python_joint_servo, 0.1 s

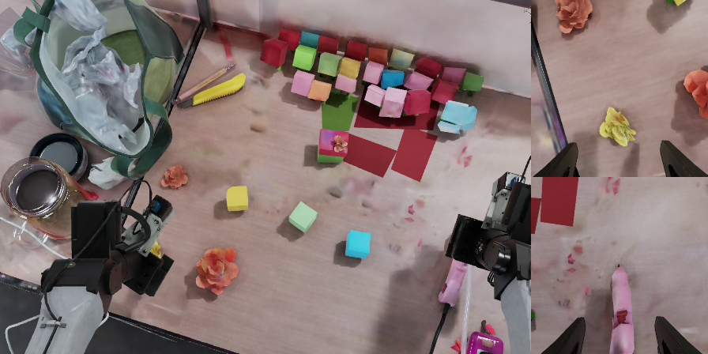R joints -3 98 72 -40 0 -2, 402 -250 118, 41 -1 -91, -2 -100 0, 63. L joints 17 66 32 -34 10 31, 235 274 62, 39 -6 -92, -26 -96 -5, 76. Camera 101 20 953, 34 10 -93, 29 -96 0
right.servo_j([-0.056, 1.714, 1.254, -0.690, -0.008, -0.034])
right.gripper.move(0.063)
left.servo_j([0.296, 1.158, 0.556, -0.597, 0.168, 0.547])
left.gripper.move(0.076)

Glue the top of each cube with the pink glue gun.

right.servo_j([-0.057, 1.780, 1.251, -0.664, -0.011, -0.026])
right.gripper.move(0.062)
left.servo_j([0.315, 1.250, 0.545, -0.551, 0.174, 0.566])
left.gripper.move(0.075)
